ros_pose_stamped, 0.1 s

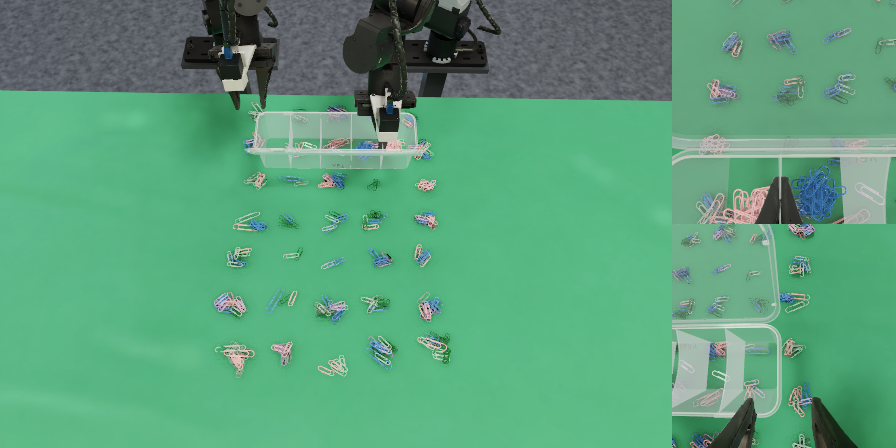R 281 -141 164, 57 6 -82, 1 -100 -7, 41. L 318 85 102, 55 1 -83, 0 -100 -1, 2. Camera 860 5 816, -47 0 -88, -1 100 1
right_pose: {position: {x: 0.2806, y: -0.1412, z: 0.1643}, orientation: {x: -0.954, y: 0.007, z: -0.298, w: 0.034}}
right_gripper: {position: 0.0405}
left_pose: {position: {x: 0.3184, y: 0.0852, z: 0.1015}, orientation: {x: -0.958, y: 0.001, z: -0.288, w: 0.005}}
left_gripper: {position: 0.0019}

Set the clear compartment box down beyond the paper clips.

right_pose: {position: {x: 0.2970, y: -0.1343, z: 0.1368}, orientation: {x: -0.956, y: 0.009, z: -0.292, w: 0.040}}
right_gripper: {position: 0.0397}
left_pose: {position: {x: 0.3186, y: 0.0854, z: 0.1015}, orientation: {x: -0.958, y: 0.001, z: -0.288, w: 0.005}}
left_gripper: {position: 0.0000}
